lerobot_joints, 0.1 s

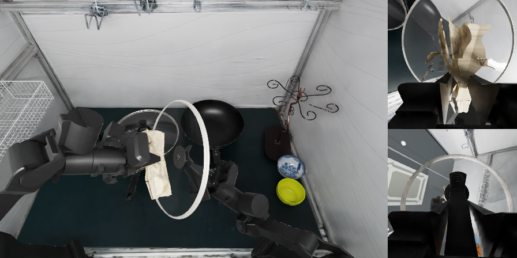R joints 40 61 15 84 -22 107, 176 -66 356, 32 77 56, 19 52 -83, 26. L joints -56 74 108 -67 10 -62, 154 26 431, 32 -77 -55, -14 -61 78, 20. Camera -136 -66 890, 65 -2 -76, -2 -100 0
{"right_j1.pos": 40.5, "right_j2.pos": 61.4, "right_j3.pos": 14.9, "right_j4.pos": 83.6, "right_j5.pos": -22.4, "right_j6.pos": 107.1, "right_grip.pos": 31, "left_j1.pos": -55.7, "left_j2.pos": 74.4, "left_j3.pos": 107.7, "left_j4.pos": -67.4, "left_j5.pos": 9.7, "left_j6.pos": -61.9, "left_grip.pos": 23}

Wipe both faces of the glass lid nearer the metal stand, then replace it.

{"right_j1.pos": 40.9, "right_j2.pos": 60.2, "right_j3.pos": 15.0, "right_j4.pos": 83.0, "right_j5.pos": -22.4, "right_j6.pos": 107.3, "right_grip.pos": 0, "left_j1.pos": -56.0, "left_j2.pos": 74.5, "left_j3.pos": 106.8, "left_j4.pos": -66.2, "left_j5.pos": 9.1, "left_j6.pos": -62.3, "left_grip.pos": 0}
